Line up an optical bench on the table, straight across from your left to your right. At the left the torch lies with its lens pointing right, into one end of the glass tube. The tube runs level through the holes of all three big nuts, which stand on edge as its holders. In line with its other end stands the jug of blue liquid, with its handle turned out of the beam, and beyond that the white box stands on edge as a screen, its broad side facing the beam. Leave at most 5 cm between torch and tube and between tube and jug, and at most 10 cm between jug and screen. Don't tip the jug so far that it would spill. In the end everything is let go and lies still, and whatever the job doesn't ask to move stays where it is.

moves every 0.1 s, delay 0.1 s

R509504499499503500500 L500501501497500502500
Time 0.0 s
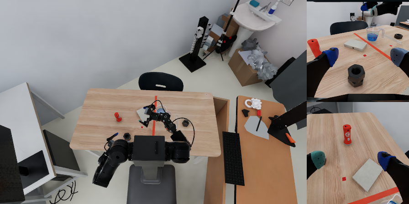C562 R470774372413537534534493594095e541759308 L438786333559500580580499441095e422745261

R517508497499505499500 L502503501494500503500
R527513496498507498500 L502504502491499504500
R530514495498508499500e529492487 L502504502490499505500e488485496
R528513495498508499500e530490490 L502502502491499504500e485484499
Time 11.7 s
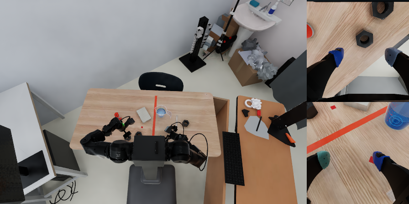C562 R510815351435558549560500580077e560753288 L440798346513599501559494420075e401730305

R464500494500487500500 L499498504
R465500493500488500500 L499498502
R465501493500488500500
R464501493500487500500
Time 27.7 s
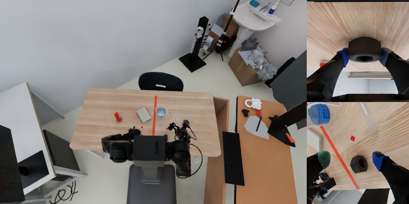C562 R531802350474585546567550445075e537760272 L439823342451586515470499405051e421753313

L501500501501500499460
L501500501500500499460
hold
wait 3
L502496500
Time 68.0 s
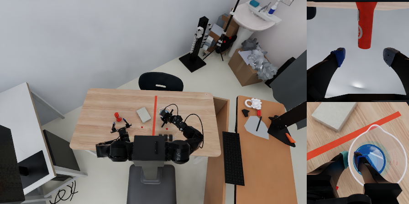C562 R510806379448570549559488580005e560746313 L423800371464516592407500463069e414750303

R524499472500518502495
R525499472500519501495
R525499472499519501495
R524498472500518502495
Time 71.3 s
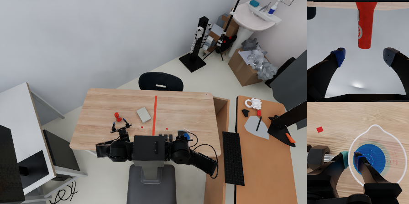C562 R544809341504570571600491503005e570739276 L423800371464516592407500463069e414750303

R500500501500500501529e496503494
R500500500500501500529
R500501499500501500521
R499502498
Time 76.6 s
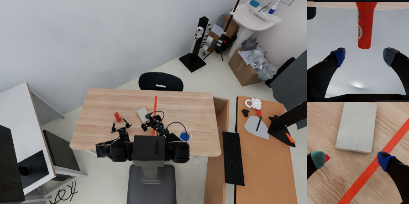C562 R480815376457571556580500560094e533761309 L423800371464516592407500463069e414750303

R494512510
R494513511500499500500
R495512510
R497511508
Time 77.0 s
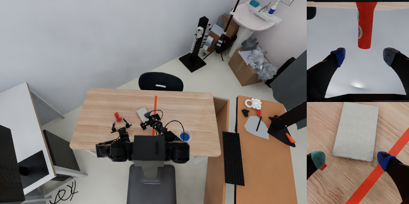C562 R478818380456570556579501561094e529760313 L423800371464516592407500463069e414750303

R497509506
R498508504
R498507504
R498506504
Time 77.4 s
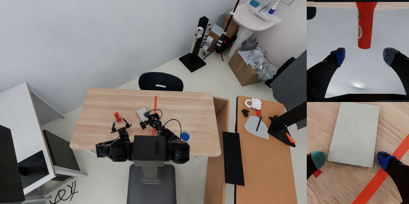C562 R476821382456570556580501561094e524758316 L423800371464516592407500463069e414750303

R498506504
R498506504
R499505502
R500503500
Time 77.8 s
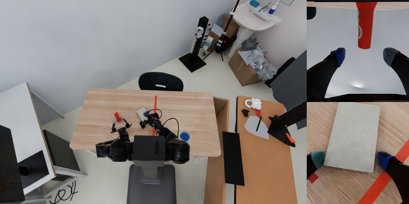C562 R475823384456570556580501560094e520756319 L423800371464516592407500463069e414750303

R501502499
R500501499500500499460
R499501499500500499460
R499501499500499500460
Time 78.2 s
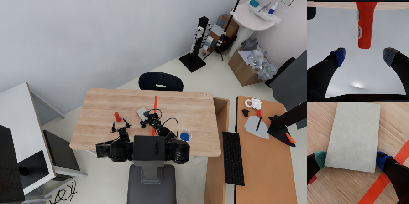C562 R475823384457570556580501561084e519756320 L423800371464516592407500463069e414750303

R499500499500499500460
R501501499500500499460
hold
hold
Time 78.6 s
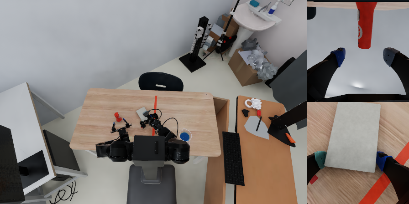C562 R475823384457571556579500561084e519756320 L423800371464516592407500463069e414750303

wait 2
R502495498
R505491497
R510489494501502501490
R513490491
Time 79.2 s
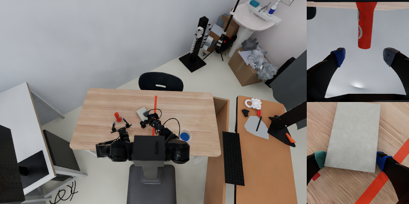C562 R477821383457571557579499561084e524758317 L423800371464516592407500463069e414750303

R511492490
R509496493500502501490
R507499495
R507502495
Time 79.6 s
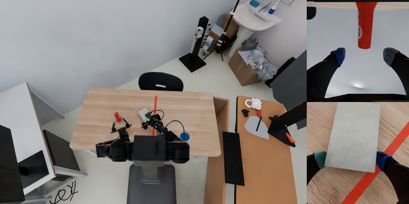C562 R480819379458570557580500560084e530760312 L423800371464516592407500463069e414750303

R509502496e510499499
R507502497e509499500
R504504498
R501504501
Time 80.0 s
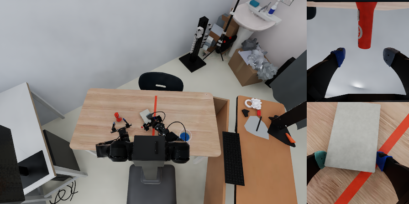C562 R482820377458571557581500559084e533760311 L423800371464516592407500463069e414750303

R502506500
R501503501
R498499501
R498498502
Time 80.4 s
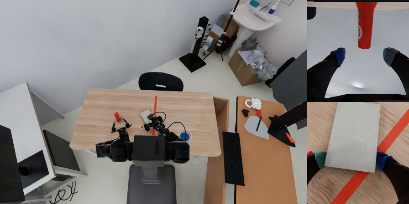C562 R484822377459571557581499559084e532760311 L423800371464516592407500463069e414750303

R498498501
R498498501
R499499501
R499499501
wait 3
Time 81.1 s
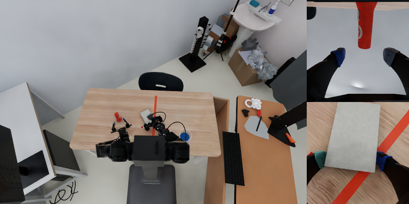C562 R484822377459571558581500559084e532760311 L423800371464516592407500463069e414750303

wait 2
R500502500
R500504500
R500505500
R500505500499500500490
R501503500
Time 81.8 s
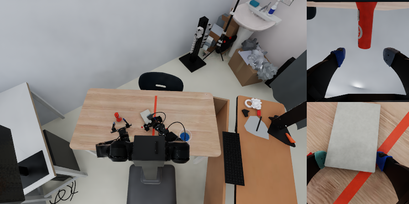C562 R483823377458570557581500559084e531760312 L423800371464516592407500463069e414750303

R501502500
R501501500500500500514
R501501500500500500511
R501500500500501500510
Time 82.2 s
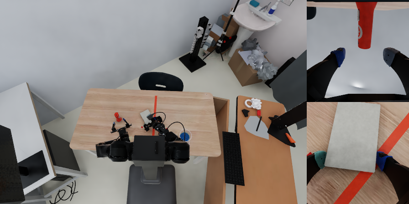C562 R483823378458570557581501559089e531760312 L423800371464516592407500463069e414750303

R502501499
R501501499
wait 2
R503496496
R505491492
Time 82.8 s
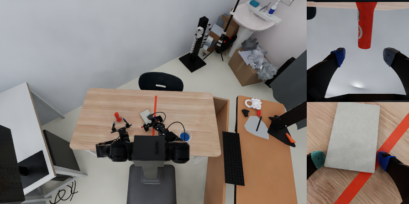C562 R482822377457570557581501559094e533760311 L423800371464516592407500463069e414750303

R509487487500501500500
R511485485501503500500
R509485485503507502500
R508487487505511503500
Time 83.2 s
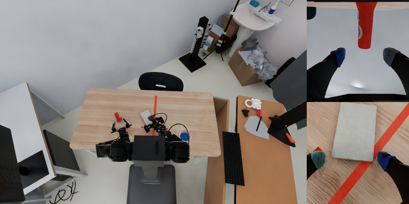C562 R486818373460569560583500556094e537761306 L423800371464516592407500463069e414750303

R507493489506513503500
R506497492506513503500
R504500495503508501500
R500499496502506501500
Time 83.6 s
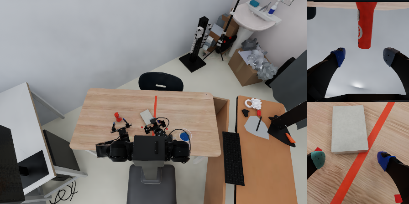C562 R489816369469564570591499541094e539762298 L423800371464516592407500463069e414750303

R500498498504507502500
R499500497502504502500
R500501498
hold
